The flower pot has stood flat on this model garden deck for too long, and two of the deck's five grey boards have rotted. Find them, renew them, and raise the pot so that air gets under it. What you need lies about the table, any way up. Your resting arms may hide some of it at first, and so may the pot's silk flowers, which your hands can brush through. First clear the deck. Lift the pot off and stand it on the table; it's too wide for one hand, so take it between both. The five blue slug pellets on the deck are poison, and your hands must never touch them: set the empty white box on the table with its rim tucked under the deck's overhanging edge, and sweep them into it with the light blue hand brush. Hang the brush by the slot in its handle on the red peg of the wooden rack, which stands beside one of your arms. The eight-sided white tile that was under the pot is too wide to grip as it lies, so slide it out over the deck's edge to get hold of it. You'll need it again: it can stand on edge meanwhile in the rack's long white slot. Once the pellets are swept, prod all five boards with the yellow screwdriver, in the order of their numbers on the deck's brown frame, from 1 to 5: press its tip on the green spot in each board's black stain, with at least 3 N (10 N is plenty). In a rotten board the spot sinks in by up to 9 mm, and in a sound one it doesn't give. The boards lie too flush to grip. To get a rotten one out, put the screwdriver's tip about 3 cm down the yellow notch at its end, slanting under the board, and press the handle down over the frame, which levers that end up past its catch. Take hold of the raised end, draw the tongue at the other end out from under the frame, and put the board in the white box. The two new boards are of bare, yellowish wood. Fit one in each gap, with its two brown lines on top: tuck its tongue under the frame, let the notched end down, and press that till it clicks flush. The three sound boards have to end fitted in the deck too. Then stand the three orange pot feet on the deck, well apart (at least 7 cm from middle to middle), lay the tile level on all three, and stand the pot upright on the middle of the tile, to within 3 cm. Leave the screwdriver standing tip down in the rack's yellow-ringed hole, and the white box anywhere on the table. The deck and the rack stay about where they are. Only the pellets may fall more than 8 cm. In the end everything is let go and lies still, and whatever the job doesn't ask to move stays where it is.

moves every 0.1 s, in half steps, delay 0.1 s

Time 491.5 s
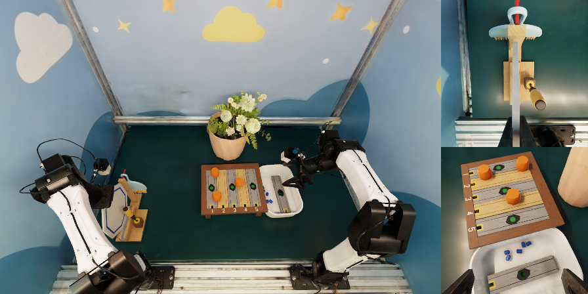C550 R563671356431571514521500598092 L409665325500594533600500501006

hold
L499454489510498513495
L499412478520496524495
L499380478530494532495
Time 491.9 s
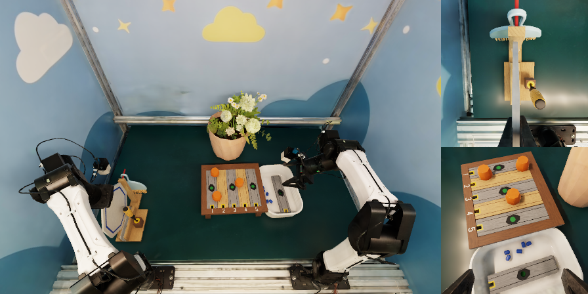C550 R563671356431571514521500598092 L409662325498594535600502500006

L498376481533494533495
L505390502533496522495
L508398523532498512495
L526418545530502493495
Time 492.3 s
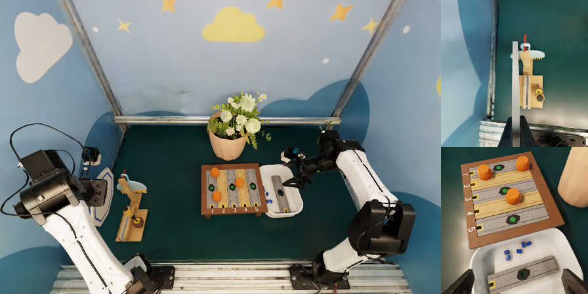C550 R563671356431571514521500598092 L410640322481582554598520504006

L545432563528508476495
L560470567516510459495
L567500564503508450495
L572522555494506445495
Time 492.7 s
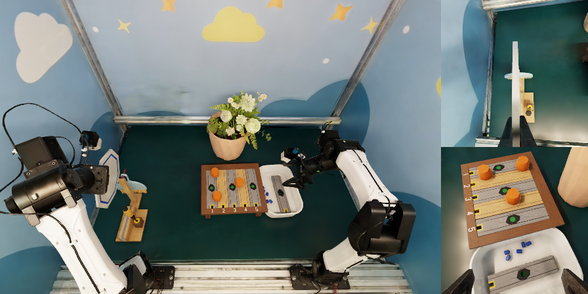C550 R563671356431571514521500598092 L417629329491575565599512500006

L575528547490506445495
L576532544488504446495
L579538542487506444495
L580548544484506441495
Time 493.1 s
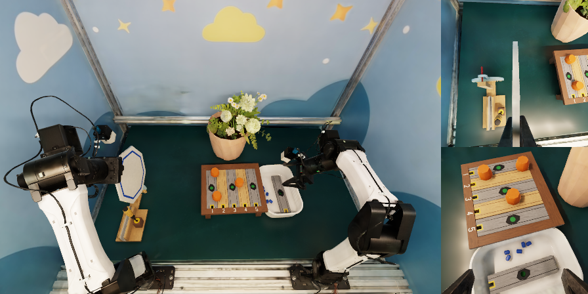C550 R563671356431571514521500598092 L429633336514579560599487493006

L578552550484506441495
L553534543490504456495
L557530546493504457495
L562530548494506454495
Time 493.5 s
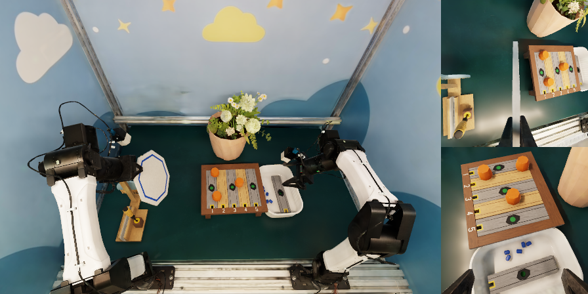C550 R563671356431571514521500598092 L439640339534579551593465492006

L554528541494506463495
L560532543491508458495
L563534546491508453495
L555532538492506460495
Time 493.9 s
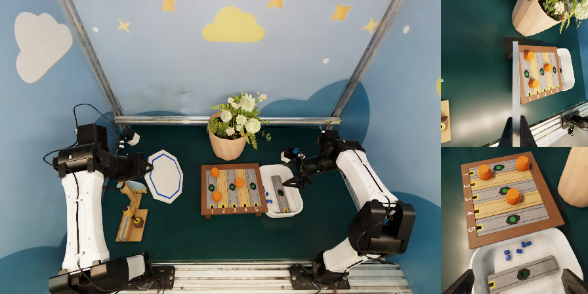C550 R563671356431571514521500598092 L447645344549574546585449491006

L561534540490508456495
L569534543491508453495
L559528536494508459495
L563532537490510456495
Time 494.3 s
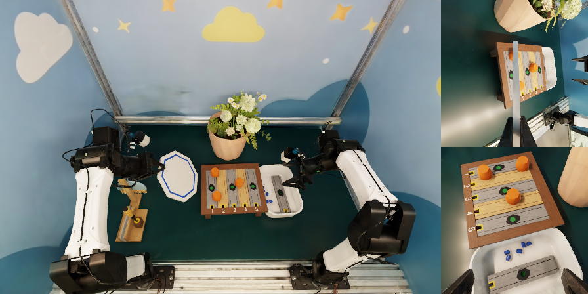C550 R563671356431571514521500598092 L455651348563566540575434491006

L568532541491510451495
L560526534493510457495
L564532534490510454495
L568530537491510451495
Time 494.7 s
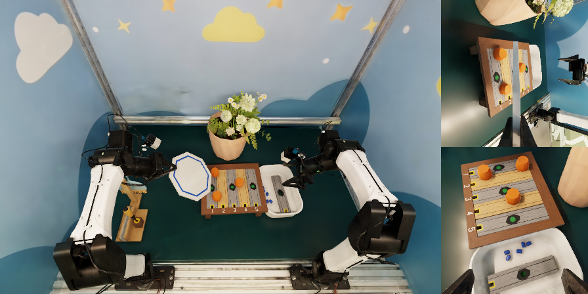C550 R563671356431571514521500598092 L463657352575557534562422493006

L560524529493510457495
L562528529490510456495
L560526529492510455495
L565530529491512453495
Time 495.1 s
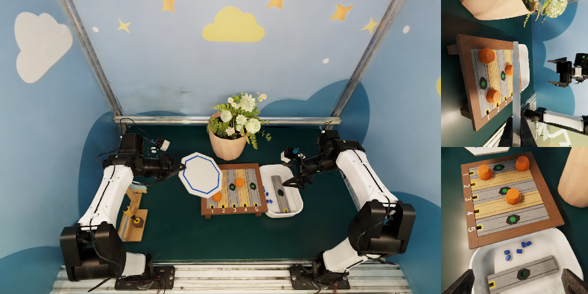C550 R563671356431571514521500598092 L470662356583547530550414495006

L564530528491514453495
L556522525493512457495
L550516521497512460495
L546512518498512463495
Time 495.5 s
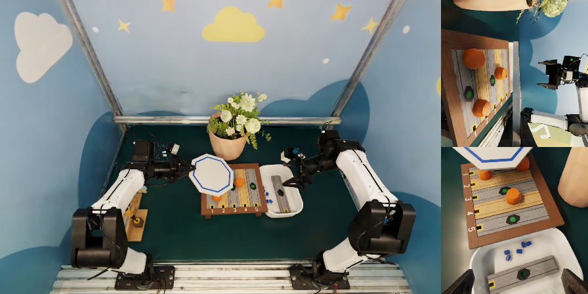C550 R563671356431571514521500598092 L479670360592531524532405500006

L543514515499512465495
L538514511499512470495
L536514507500512471495
L533512504502512475495
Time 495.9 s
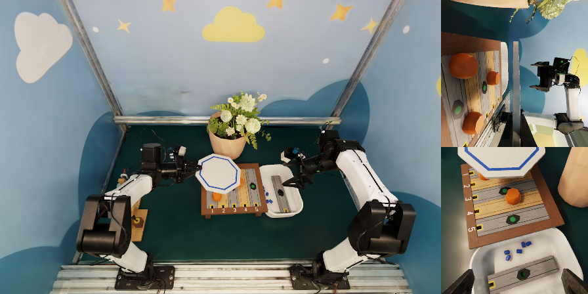C550 R563671356431571514521500598092 L485675364596519522519402503006

L531514501502512477495
L522508496503510483495
L514508493503508488495
L511510490505506491495
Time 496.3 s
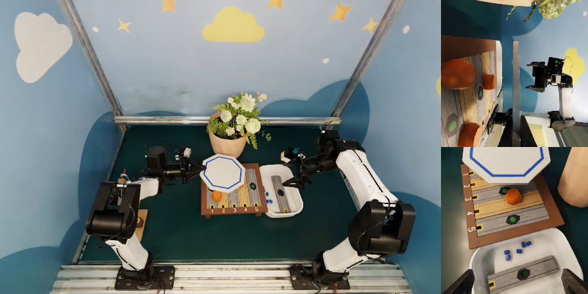C550 R563671356431571514521500598092 L489678366598511518510401504006

L508518489503506492495
L509528487499506494495
L509530487498506496495
L509528487
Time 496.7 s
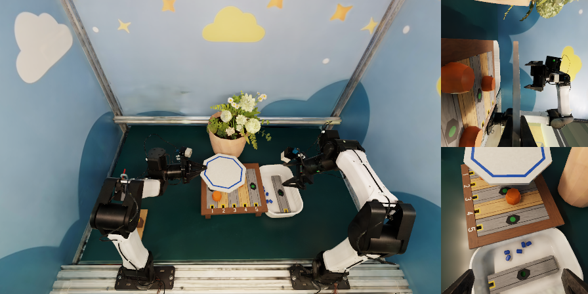C550 R563671356431571514521500598092 L489679366598508518507400503006

L507526488500504496495
L507524488
L505522487
L505514487
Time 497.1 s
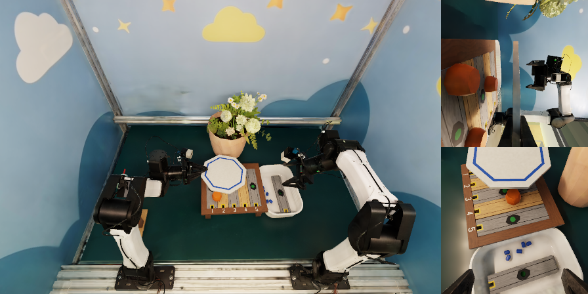C550 R563671356431571514521500598092 L490682366598507517506400503006

L505510487
L505512487
L505514487
L504512489
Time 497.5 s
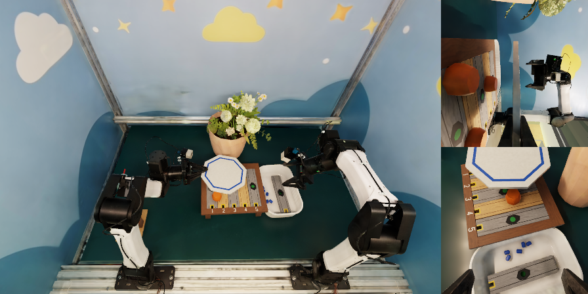C550 R563671356431571514521500598092 L490682366599506516506400502006

L503508492
hold
hold
hold
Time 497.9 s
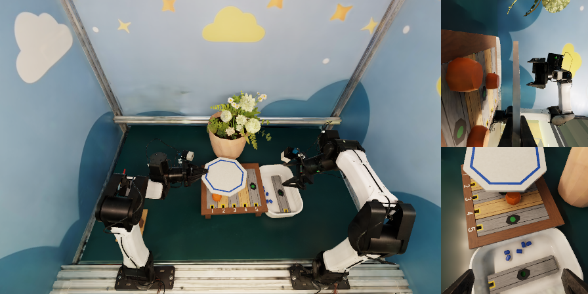C550 R563671356431571514521500598092 L491683365599506515505400503006

hold
hold
L499522498
L499542498
L499554498
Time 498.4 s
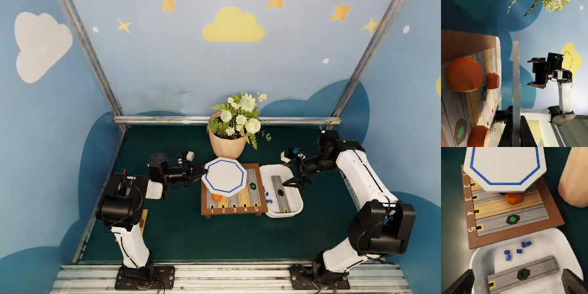C550 R563671356431571514521500598092 L491684364599505515505400503006

L499552498
L498536501
L499524503509500500495
L498516501
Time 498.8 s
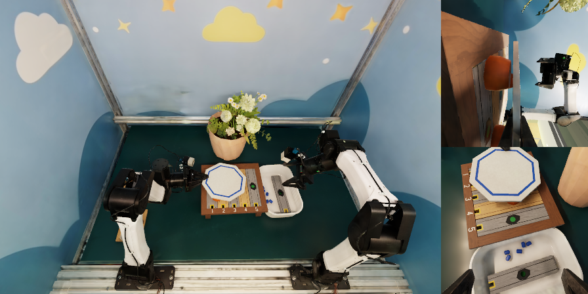C550 R563671356431571514521500598092 L491692364599506515505400505006

L498516501
L498516501
L498516501
L498516501496498502517
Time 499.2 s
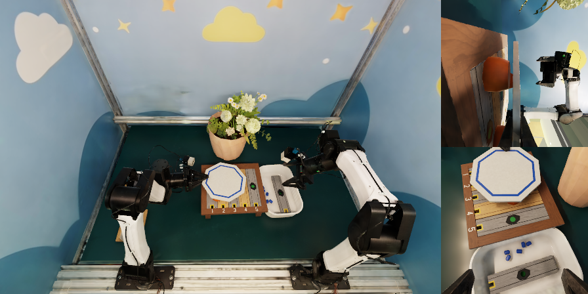C550 R563671356431571514521500598092 L491692364599505515505400501006

L498516501496498502517
L498514501496498502514
L498508501
L497504504
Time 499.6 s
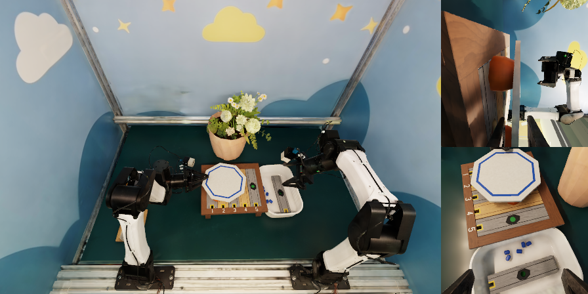C550 R563671356431571514521500598092 L491694364599505514505400502021

L499504503
L482500500
L470498496
L465496492
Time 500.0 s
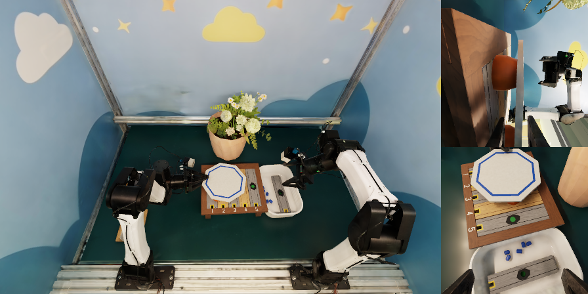C550 R563671356431571514521500598092 L490695363599506515506400503021

L472490493
L476484491
L478484490
L475484489
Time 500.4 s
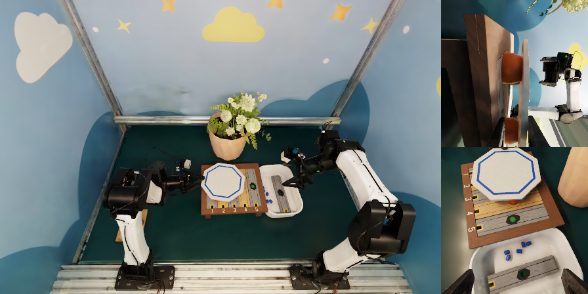C550 R563671356431571514521500598092 L486696363599506515506400504022

L478484490
L480482490
L480482490
L482482491
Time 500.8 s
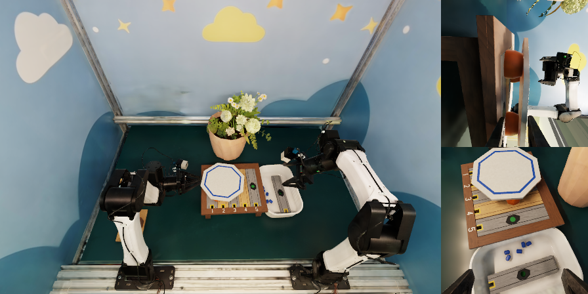C550 R563671356431571514521500598092 L483696362599506516506400504022

L489480492
L495480494506504499500
L497480495506504499500
L497478495506502499500
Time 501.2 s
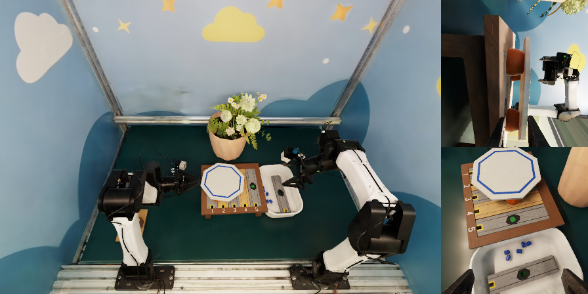C550 R563671356431571514521500598092 L482696362598507516506400505022

L496478497505502497500
L496480497
L497488499
L499492498
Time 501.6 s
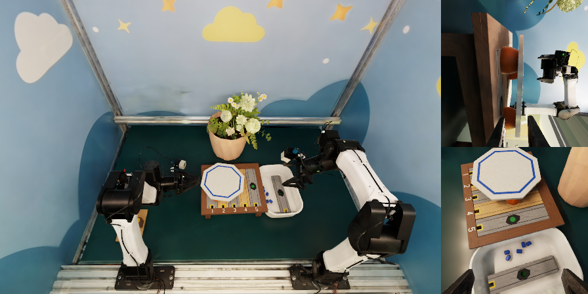C550 R563671356431571514521500598092 L481694361599506515505400503022

L500494500
hold
hold
hold
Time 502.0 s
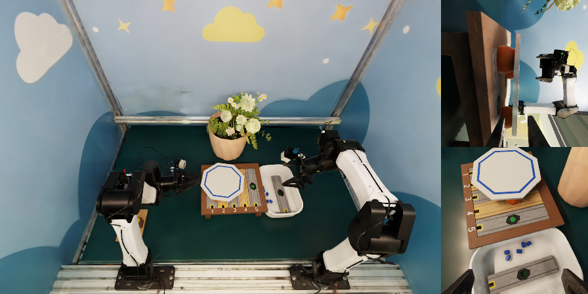C550 R563671356431571514521500598092 L481694361599505515505400503022

hold
hold
R496506529502500508500 L500482515511500504509
R489514558503500516500 L501462530522502505509
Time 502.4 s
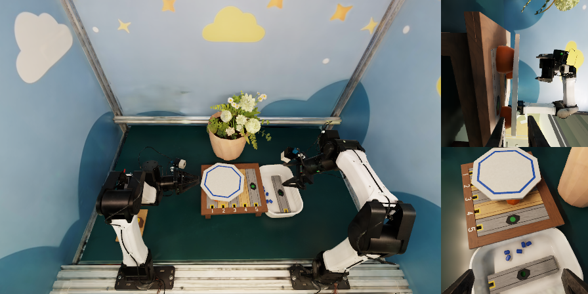C550 R563672356431571514521500598092 L481693361599505515505400503024

R484518585505498524500 L501442546531502505505
R486510570507500519500 L501454539527502505500
R486500573510500522500 L505466535522502505511
R484494578512500525500 L512472534522502505511
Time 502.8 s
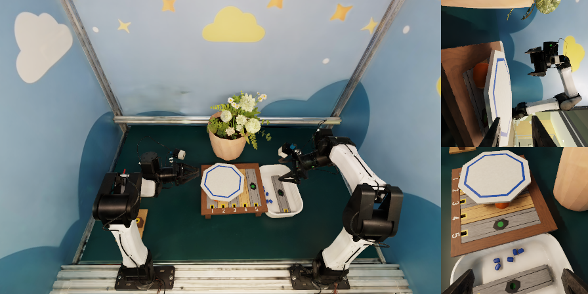C550 R562677365426566513520503598092 L481685367599505515507401489033

R480500595512498530500 L517464545529502506506
R486504573507500525500 L513470538525502506500
R485504571507500525500 L514478540525502506510
R483498576508500527500 L515484542526500508510
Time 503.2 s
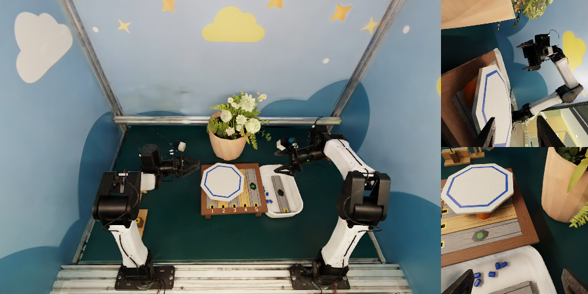C550 R560679376420558514519503598092 L482680372599505515508403476043

R480500593510498531500 L515482551530500508505
R484502569507498525500 L512492541523500507500
R485504567506498526500 L511502541523500507510
R483500572506498528500 L508512545521500508510
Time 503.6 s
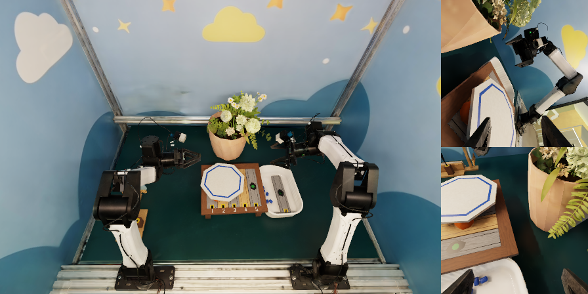C550 R558681387414549516519502598092 L483674377599505514510408462050

R481500591510498531500 L507508554526500508506
R485504567507498523500 L507508543520500506500
R484506565505498524500 L505510544523500507510
R480502571506498528500 L504514547523500507510
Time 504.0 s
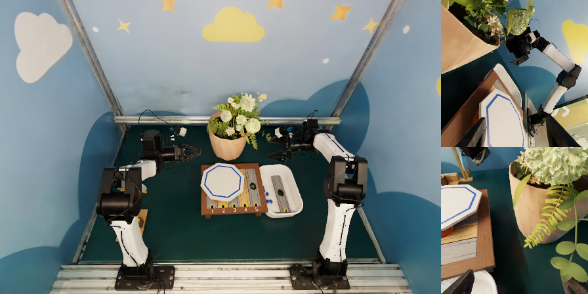C550 R556684398409538517519502598092 L483672383599505514512415449062

R479504587508498532500 L502512556528500509505
R476512586505496531500 L499512564536500510510
R475512580505494529500 L494514571543502511510
R475504569506494526500 L492520577547502511515
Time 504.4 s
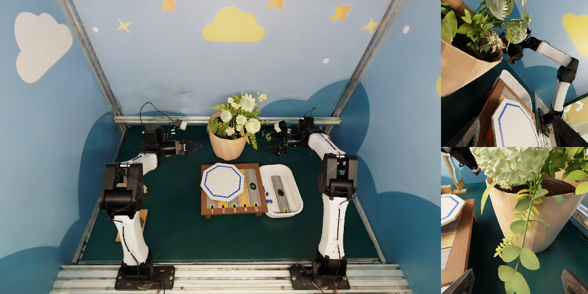C550 R555686411405526518520503598092 L483670391599506514514426435076

R477498559507494523500 L491526575547502511510
R480496556507496523500 L487536572547502511508
R482498557507496521500 L486538573549502510500
R486498540508496516500 L486544573550504512500
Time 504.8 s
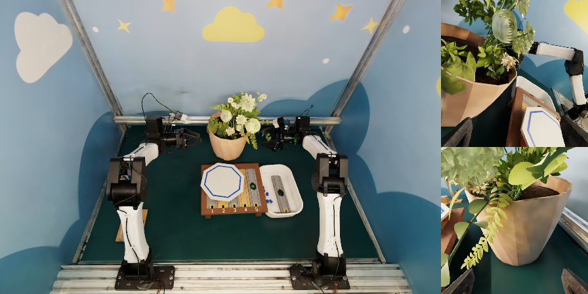C550 R553688420403516519519504598092 L481670403599507515516447417089

R488496526507496510500 L487548572550504512500
R490490511507496506500 L489560567547504511500
R489490505506496504500 L491568557542504509500
R491496504505496502500 L494568545530504508500
